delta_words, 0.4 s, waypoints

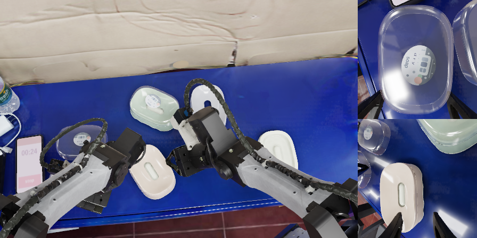R -5 867 272, -58 80 18, 76 45 46, 42. L -209 895 212, -39 92 9, 25 1 97, 84. Camera 932, 0 92 40, 100 0 0

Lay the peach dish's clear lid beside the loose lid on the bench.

R left 28 down 26 away 13 ccw 3 open 1 L down 12 close 12
